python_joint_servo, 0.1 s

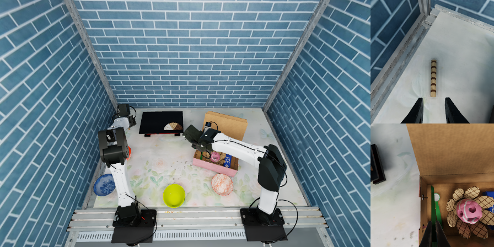R joints 51 108 90 -54 33 65, 337 -36 156, 58 -14 -80, -31 -95 -5, 6. L joints 12 127 95 -19 -11 -13, 550 453 73, 56 31 -77, 48 -87 -1, 29. Camera -135 77 889, 64 -2 -77, -1 -100 1
right.servo_j([0.891, 1.886, 1.579, -0.949, 0.574, 1.132])
right.gripper.move(0.006)
left.servo_j([0.215, 2.222, 1.658, -0.332, -0.196, -0.229])
left.gripper.move(0.029)

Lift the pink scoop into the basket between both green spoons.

right.servo_j([0.889, 1.900, 1.564, -0.960, 0.607, 1.127])
right.gripper.move(0.003)
left.servo_j([0.220, 2.236, 1.665, -0.315, -0.194, -0.229])
